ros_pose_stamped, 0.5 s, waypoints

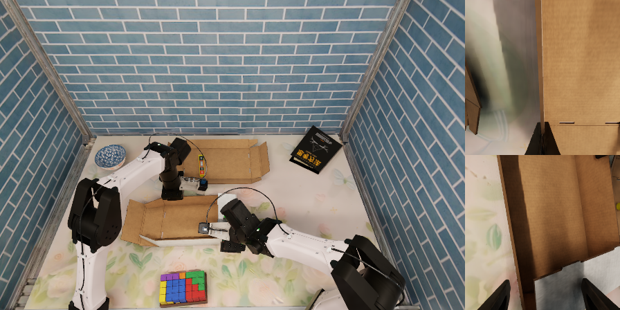R 248 -46 74, 42 41 -81, 90 -11 41, 70. L 381 123 60, 2 -3 -100, -100 -3 -2, 3. Camera -119 -62 895, 64 -1 -77, -1 -100 0
right_pose: {position: {x: 0.2484, y: -0.0458, z: 0.0745}, orientation: {x: 0.678, y: 0.666, z: 0.310, w: 0.000}}
right_gripper: {position: 0.0704}
left_pose: {position: {x: 0.3813, y: 0.1234, z: 0.0599}, orientation: {x: 0.717, y: -0.697, z: 0.016, w: 0.002}}
left_gripper: {position: 0.0026}

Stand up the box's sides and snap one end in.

right_pose: {position: {x: 0.2303, y: -0.0543, z: 0.0549}, orientation: {x: 0.692, y: 0.674, z: 0.260, w: -0.017}}
right_gripper: {position: 0.0712}
left_pose: {position: {x: 0.3694, y: 0.1356, z: 0.0353}, orientation: {x: 0.713, y: -0.700, z: -0.026, w: 0.007}}
left_gripper: {position: 0.0000}
